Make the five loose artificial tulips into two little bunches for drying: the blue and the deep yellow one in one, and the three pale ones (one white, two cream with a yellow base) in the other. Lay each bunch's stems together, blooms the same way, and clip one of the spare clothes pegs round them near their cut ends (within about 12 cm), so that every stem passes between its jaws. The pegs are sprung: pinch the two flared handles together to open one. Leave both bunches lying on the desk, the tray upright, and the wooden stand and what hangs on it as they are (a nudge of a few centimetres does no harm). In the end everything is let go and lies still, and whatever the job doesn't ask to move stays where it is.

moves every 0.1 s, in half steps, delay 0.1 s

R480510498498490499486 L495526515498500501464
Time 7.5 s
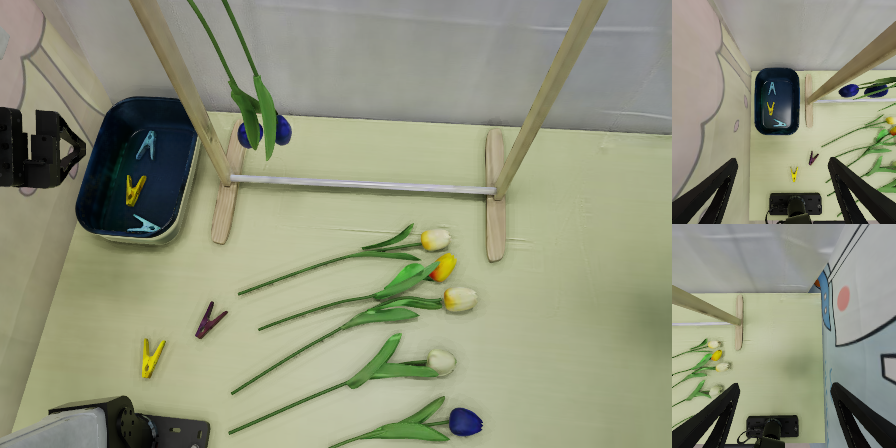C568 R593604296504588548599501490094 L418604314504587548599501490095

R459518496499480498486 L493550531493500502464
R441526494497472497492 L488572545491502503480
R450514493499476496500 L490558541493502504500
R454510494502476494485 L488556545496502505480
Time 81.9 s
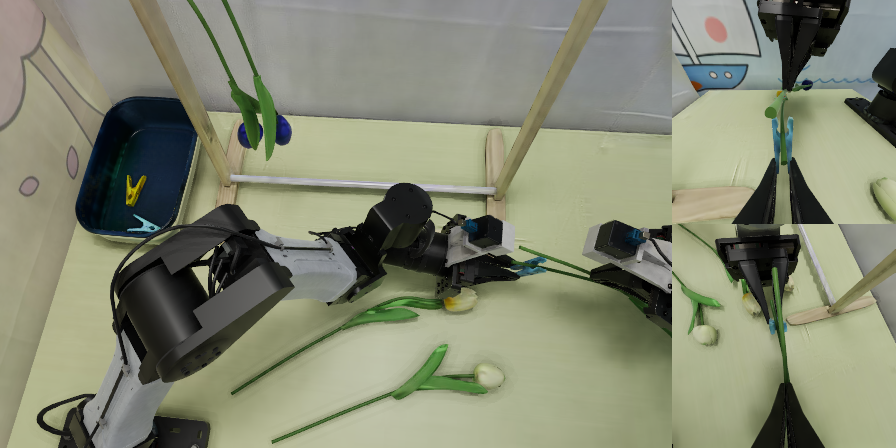C568 R570651290448581526537494593003 L551661294597520483483498401014

R500506500
R498512499495496503497
R497524497490496505497
R497532495486498506497
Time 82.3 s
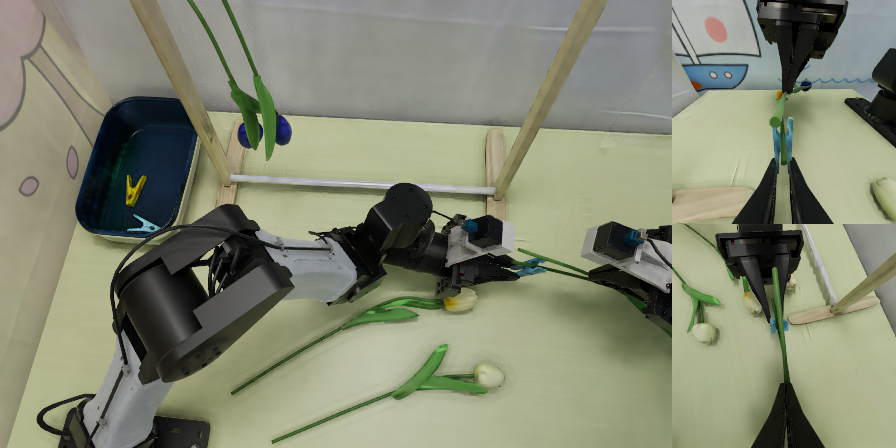C568 R570653290447581523536496593003 L551661294597520483483498401014

R497530495486498506497
R497524495488498507497
R497518495493498504497
R497514495493498504497
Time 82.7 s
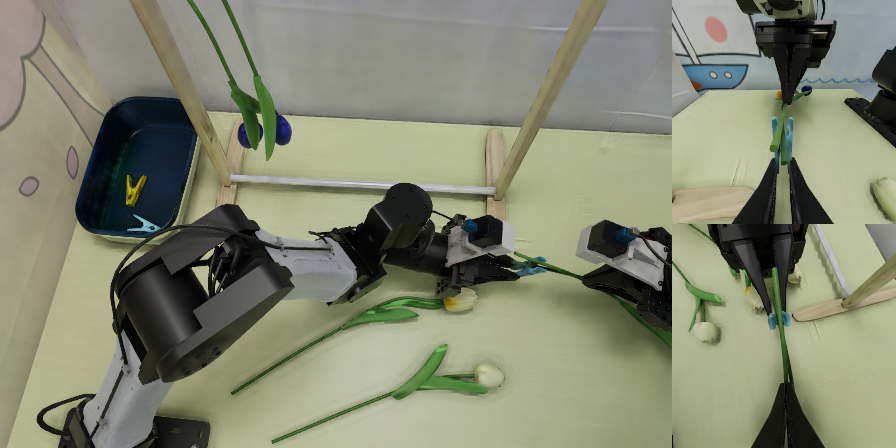C568 R570657290445581518536504593003 L551661294597520483483498401014

R497514495493498504497
R495520494490498505497
R498522493488498505497
R497514495493498504497
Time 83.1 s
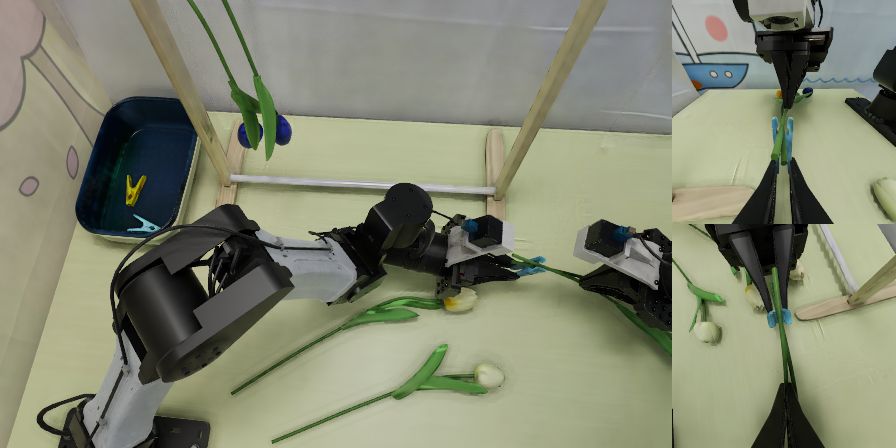C568 R570659290443581515535508593003 L551662294596521484484497401014

R499510496493498502497 L501496498
R502508494 L501494498
R502506494 L501494498
R504506495 L501494498
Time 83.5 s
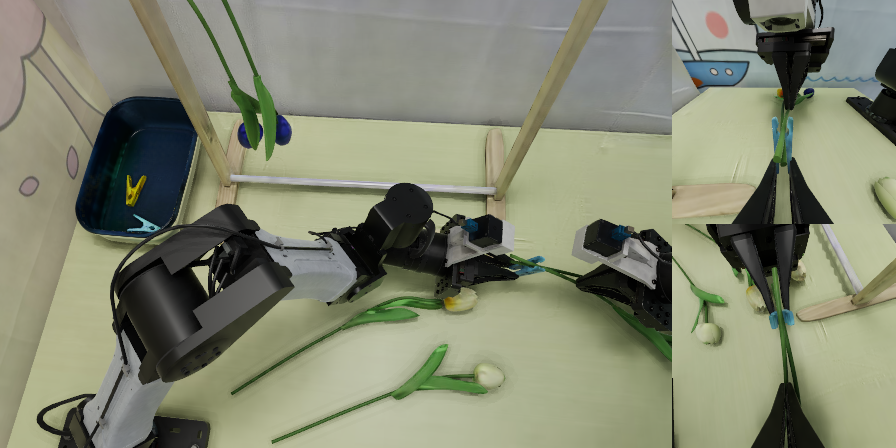C568 R569660290442580514535509593003 L551662295596521484484497401014

R504506495 L501494498
R504506495 L501494498
R504506495 L501494496
R504506495 L501494496
R505506497 L501496498
R504504499 L501498496
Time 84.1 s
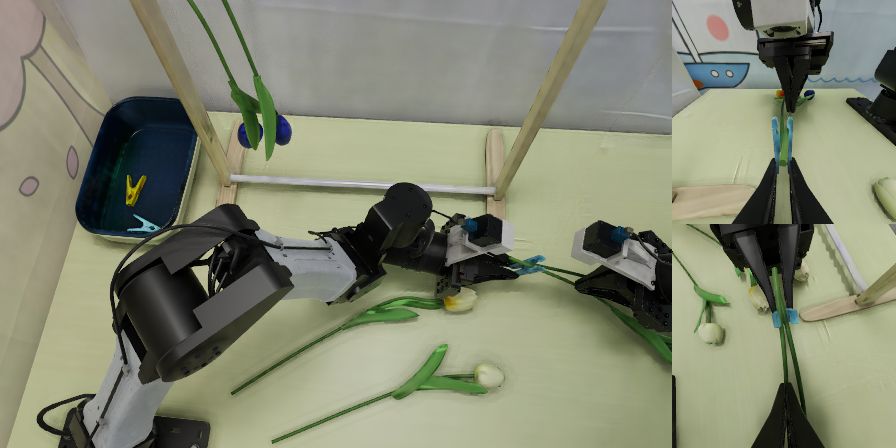C568 R569660289441580513534510593003 L551661295597521484484498401014

R506502500 L501498496
R506502500
R506502500
R506502500
R506502500
R506502500
R504502501
R504502501
R504502501
R506502502
R506502502
R504502501
R504502501
R504502501
R506502502 L500498500500500500514
R506502502 L500498500500500500506
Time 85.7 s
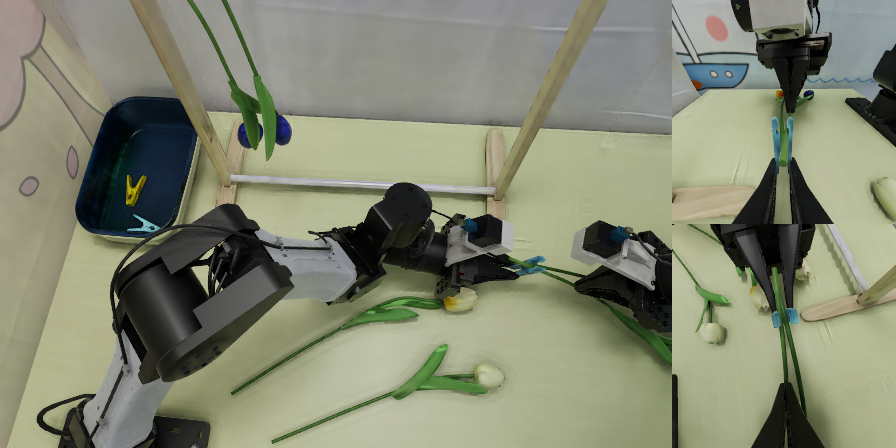C568 R569660289441580512534511593003 L551661294597520483483498401017

R506502502
R499498504 L499508504
R499498504 L499508504498496506500
R499498504 L499508504499496504500
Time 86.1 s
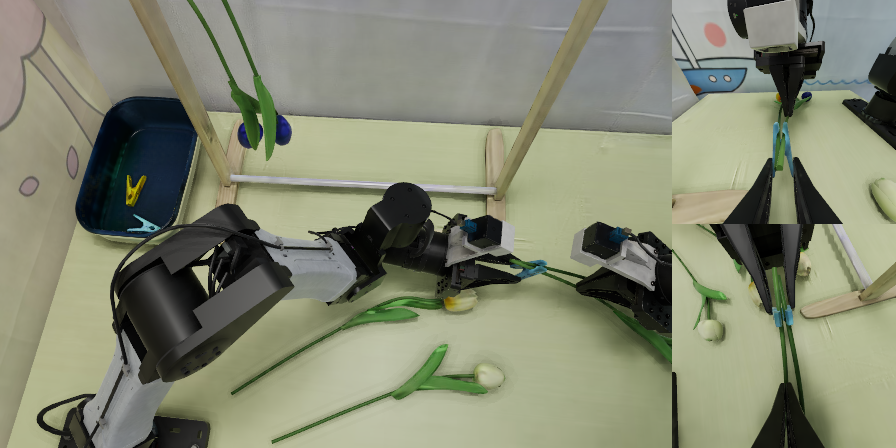C568 R570661289442581511534511593003 L551660294597518482482499402022

R499496504 L499508504
R499496504 L499508504498496506520
R499496504 L499508504499496504520
R499496504 L498510506498496506513
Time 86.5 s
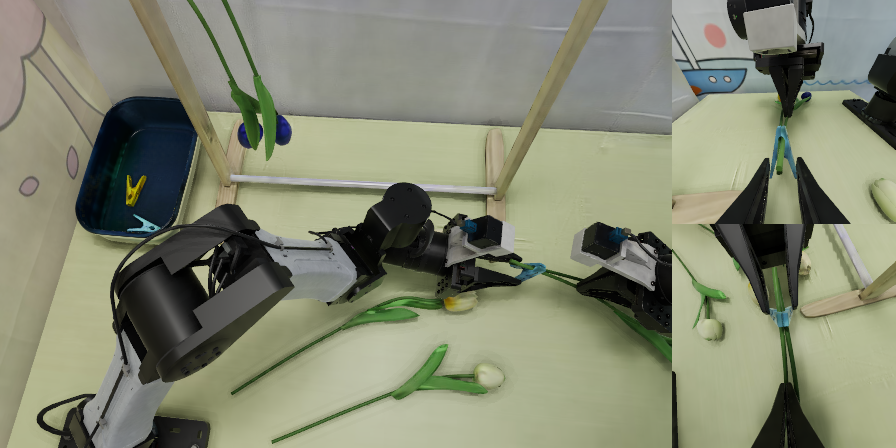C568 R570661288443582511534511593003 L551659293597518482482500402040

R497494503 L496514507496496507500
R494492505 L496516507495496509500
R493492504 L495516509495494509500
R493492504505502506497 L477508514495494509500
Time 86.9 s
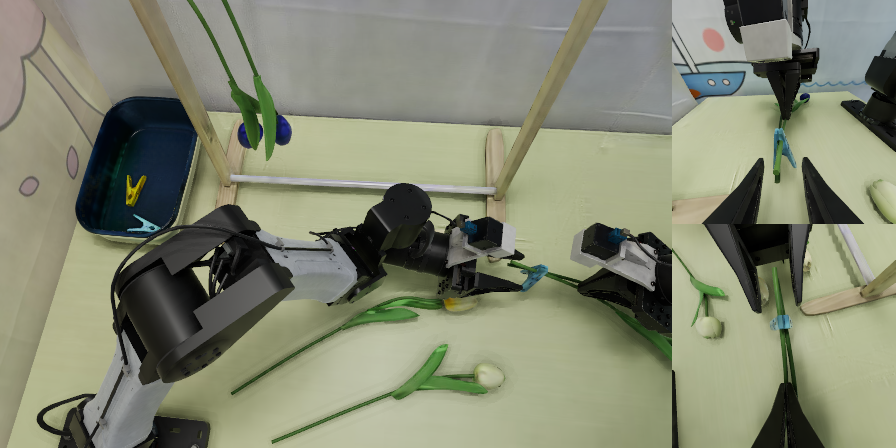C568 R570661288444582511534511593003 L551659293597517481481500402041

R494492505505502506497 L457498516495494509500
R494492505503502505497 L440488519495494509500
R491492501 L432478523498494508500
R491492501 L447480523498492508500
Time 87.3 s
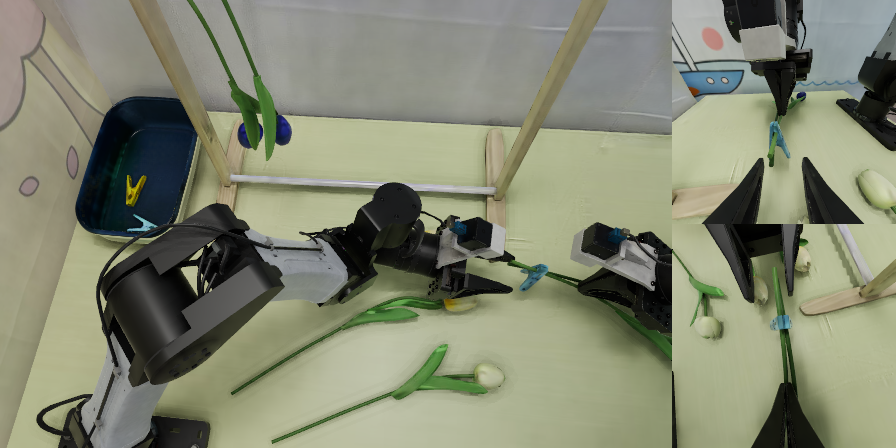C568 R571661289444582511534511594003 L546656294597517481480500402041

R493492502503502505497 L466498515495494509500
R493492502503502505497 L479516506494494513500
R491506503504502495497 L484526505491494514500
R490516505504504487497 L483526507491494514500
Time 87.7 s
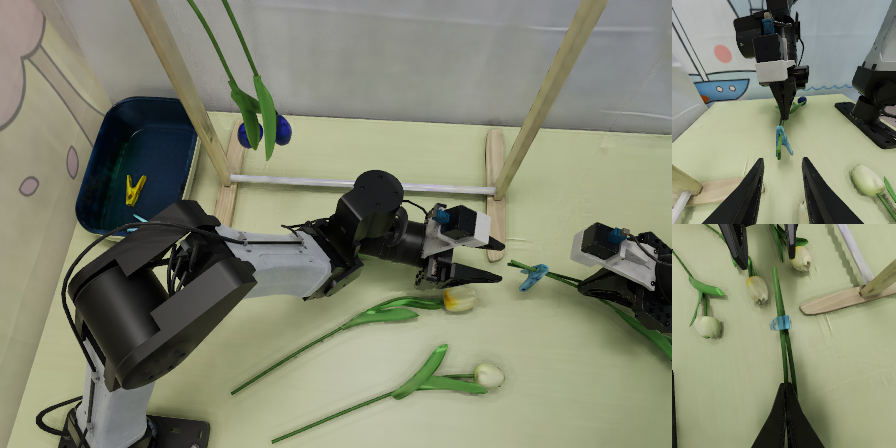C568 R571662289445583511534510593003 L543653295597515481480502402041

R488524505503504482497 L483524507492494512500
R489514503504504487497 L485524508492494512500
R493510504505504489497 L485524508492492512500
R493510504507504490497 L484524510492492512500
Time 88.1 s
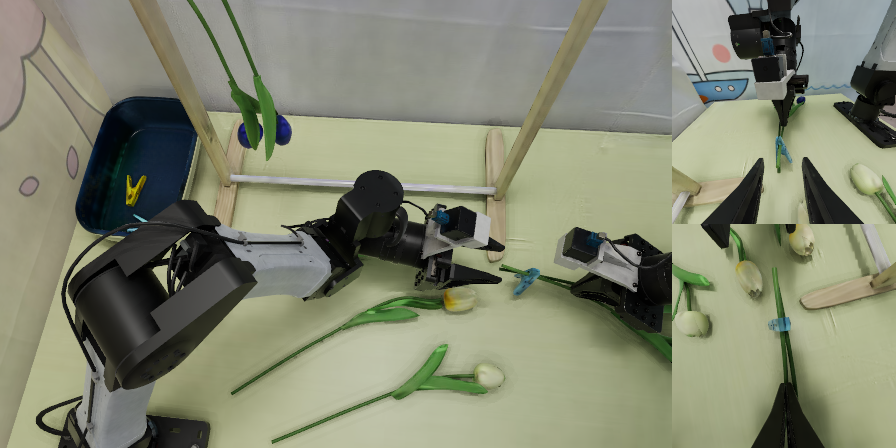C568 R570666289453587511535508593003 L543653294597515480479502402041

R491512501507504490497 L484524510492492512500
R489512501505504489497 L484524510492492512500
R491512503505504489497 L486524510492492512500
R491510503505502491497 L484524510492492512500
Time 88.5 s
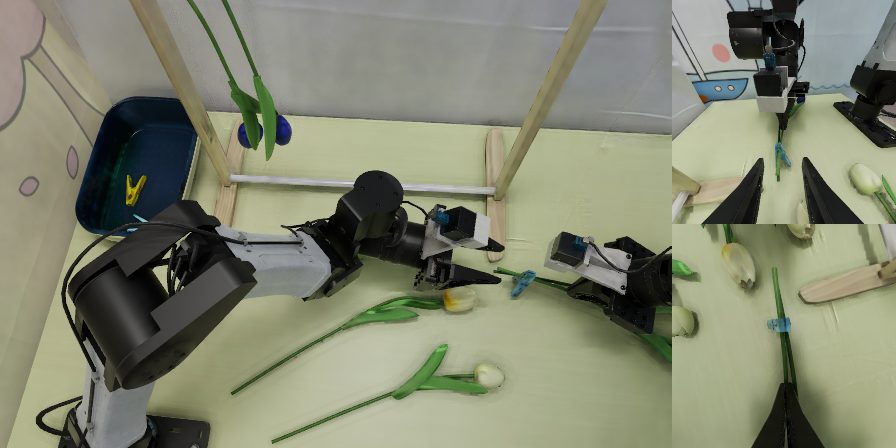C568 R570669289460591511536505593003 L543653294597515480479502402041

R491502503506502495497 L486524510492492512500
R493498502507502498497 L486522510492492512500
R496500501504502499514 L486524510492492512500
R494500498504502499513 L486522510492492512500
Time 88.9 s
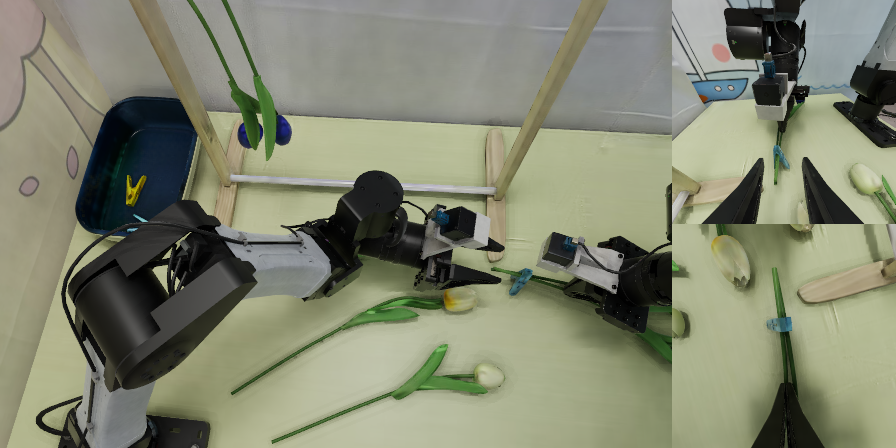C568 R569669290462592513537503593005 L543653294597515480479502402041

R494498498504500501510 L486524510492492512500
R490498497 L484524510492492512500
R489496496 L486524510492492512500
R489496496 L486522510492492512500
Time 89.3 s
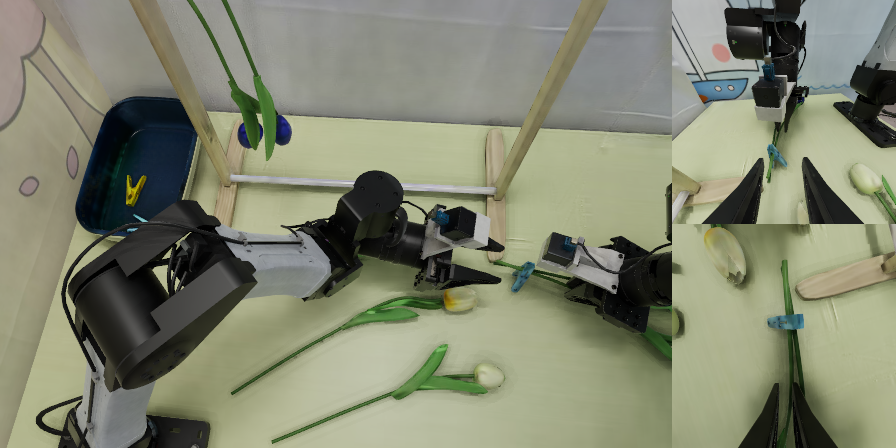C568 R570670290463592513538502593015 L543653294597515480479502402041

R489496496 L486524510492492512500
R489496496 L486524510492492512500
R489496496 L486522510492492512500
R489494496 L486522510492492512500
R490494499 L486524510492492512500
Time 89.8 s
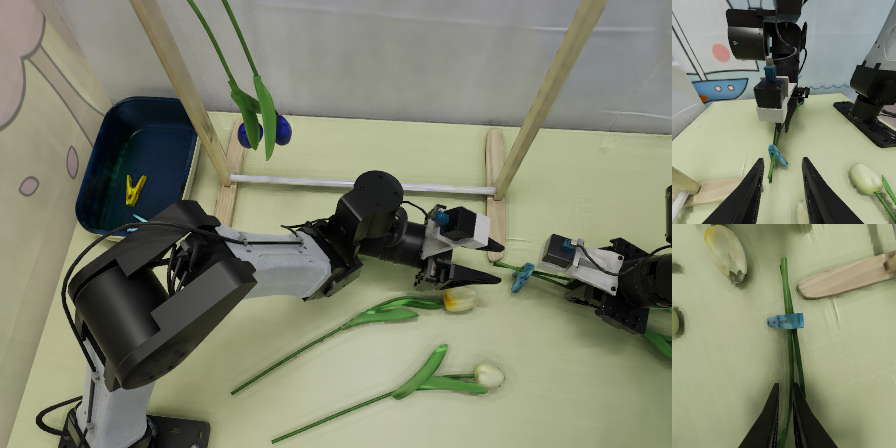C568 R570670289464592513537502593015 L543653294597515480479502402041

R491494501 L486522510492492512500
R491496501 L484524510492492512500
R491496501 L486524510492492512500
R491496501 L486522510492492512500
R491496501 L486524510492492512500
R491496501 L486524510492492512500
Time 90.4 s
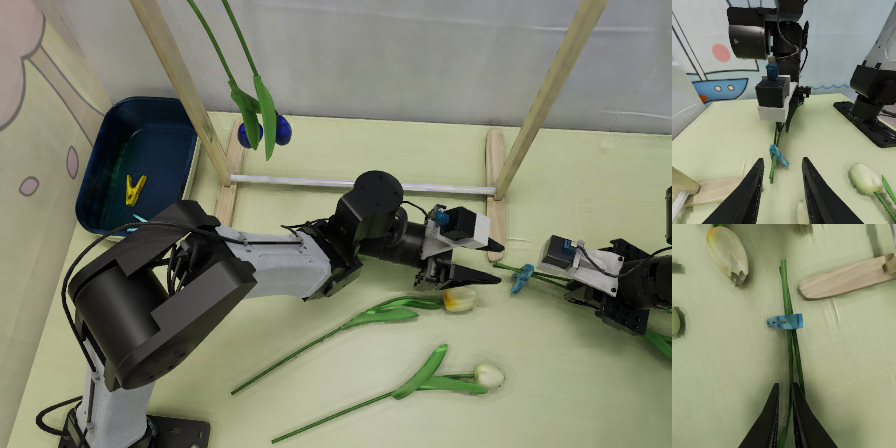C568 R570670289463592513537501593015 L543653294597515480479502402041

R491496501 L486524510492492512500
R494498500 L486522510492492512500
L486524510492492512500
L486520510494492513500
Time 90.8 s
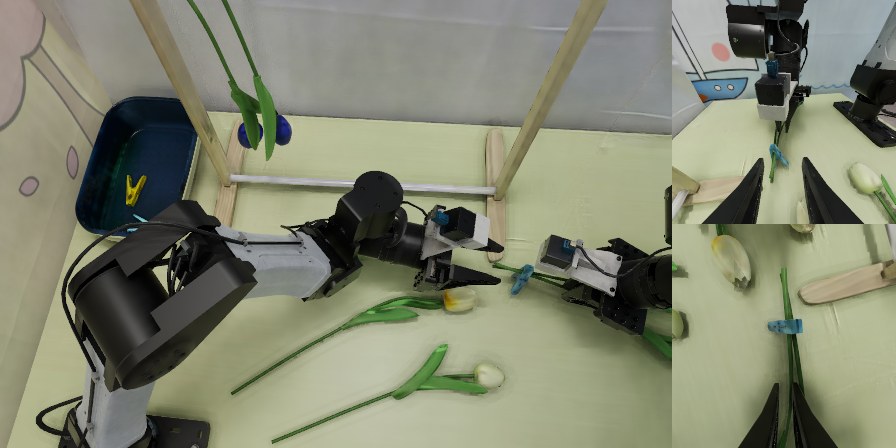C568 R569669289462591514537501593015 L543654294597516480479501402041

L488518511495492511500
L488518511495492511500
L488516511495492509500
L488516511495492509500
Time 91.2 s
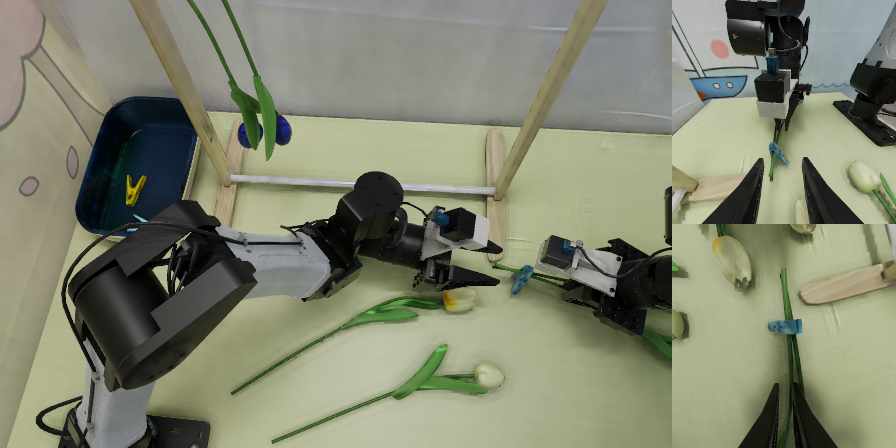C568 R569669289462591514537501593015 L543654294597517480479501402041

L488514513495492509500
L490514514495492509500
L490512514495492509500
L490514514495492509500
L490514512495492509500
L490514512495492509500
R507476498 L460492513494488513500
R513454498 L433472515491486514500
R516432501 L411474510487476521500
R519420508 L406486505484470524500
R514438502 L425516498482472526500
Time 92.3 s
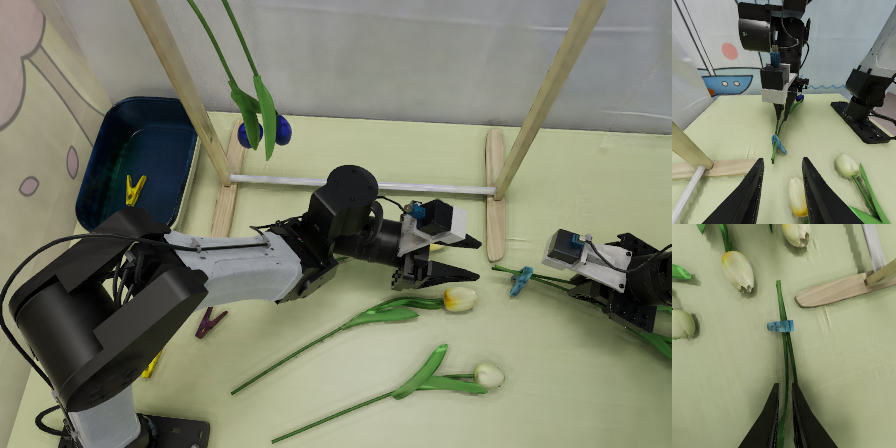C568 R570661291462591516537499593015 L532647294597519486486498401041

R500446500496496501500 L424538496475468532500
R485450500493494502500 L418544500472462535500
R486454506496494501500 L424538504475466532500
R460470502498488501506 L422530503475464532500
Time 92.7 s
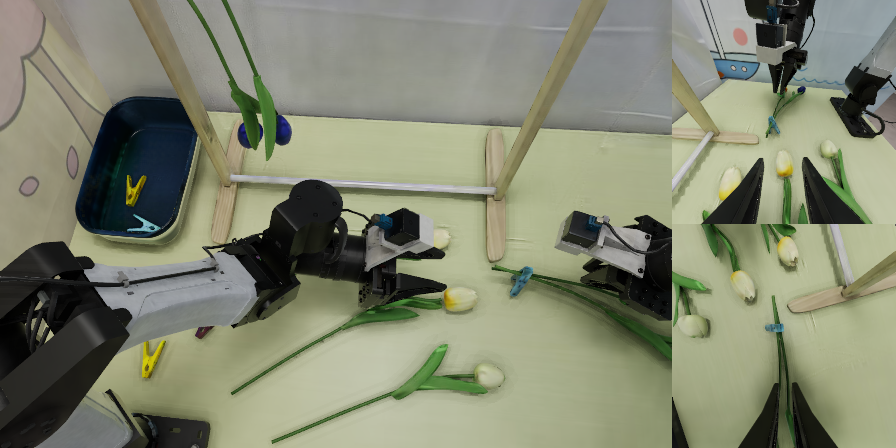C568 R569653293462591516536499593015 L521648290596529495498490401041

R435488495497484503506 L415534503475462534500
R435494493497486503500 L419542498475464534500
R432496496499486504505 L413542496473464534500
R431498500501488502500 L409548495472462537500
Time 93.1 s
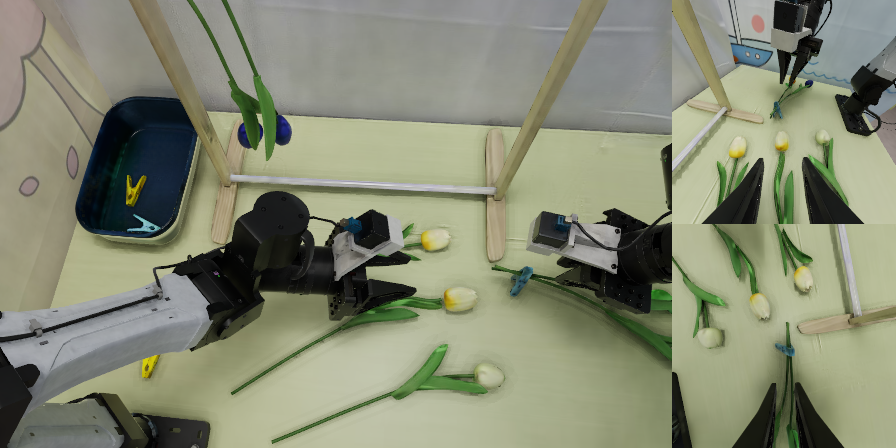C568 R559652292459591511526500597022 L512647289593537505512484402041

R436498503501488502500 L414550495472464535500
R432500504503488503500 L408548493472462535500
R429502507503488503500 L402552491471460539500
R436502510503490503500 L407554490472464537500
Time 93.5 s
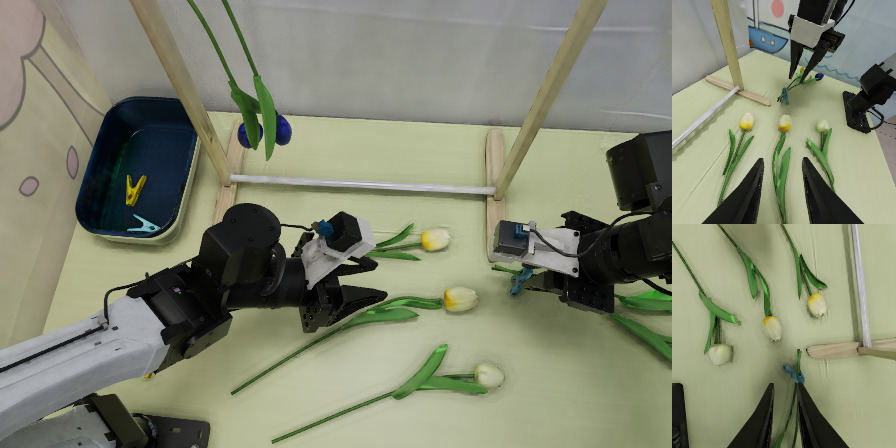C568 R547652291457590508516499599025 L502648288587547515527478406041

R431506512503490503500 L404552487472464537500
R428508516503490503500 L396558483469462541500
R434506517503490503500 L403558483469464539500
R430504523505488504505 L400556480469464539500
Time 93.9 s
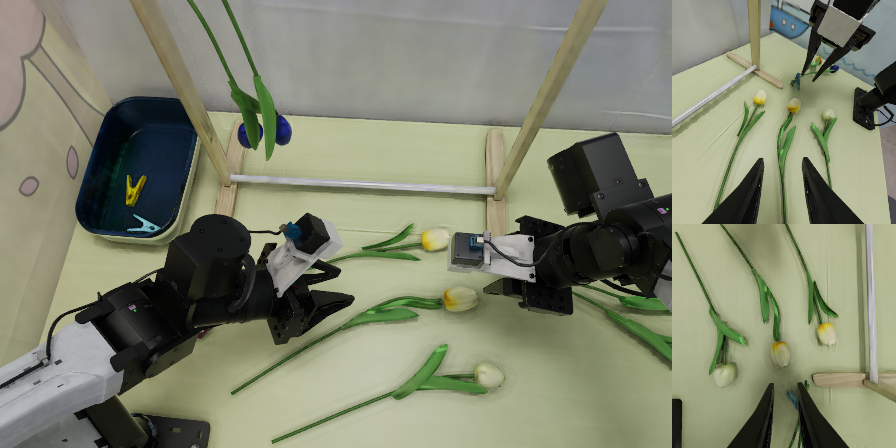C568 R535653289455589504507499600025 L491648286580556522542475413041

R424500529507488504505 L392558477469462541500
R430496531507488504500 L400556478470466537500
R424498531509488505500 L396552477469464539500
R422498530509488505500 L391554473469462541500
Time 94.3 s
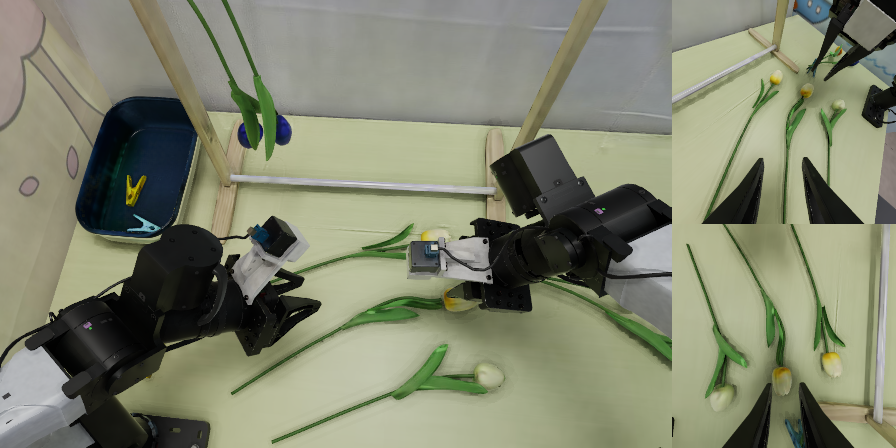C568 R525654290454589501499498600029 L480650284570566527556473422041

R427498528509488505500 L401548474472466537500
R424500531507488504500 L399538473472466535500
R419500534507488504500 L395534474472464537500
R425500532507490504500 L403528476475466534500
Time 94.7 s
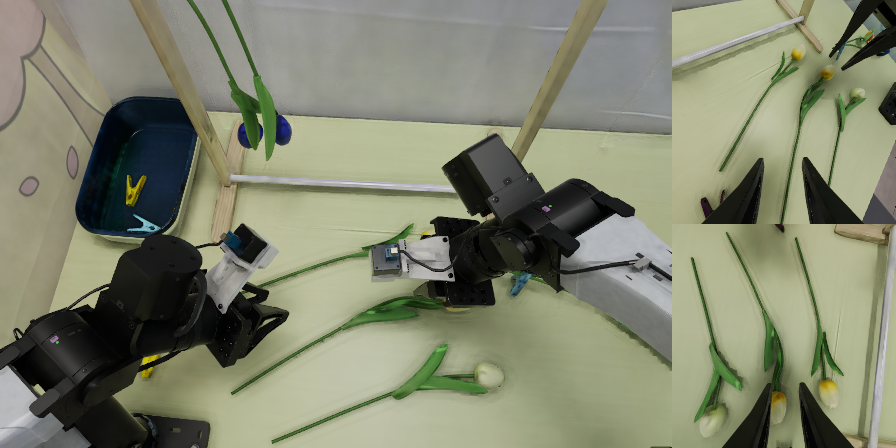C568 R513655291452588498490497599029 L469654282557577529570473434041

R422502528507488504500 L402524472474466536500
R420504530507488504500 L395526466472466535500
R426504530508490502500 L403524468475468534500
R423506527506488502500 L400522465473468534500
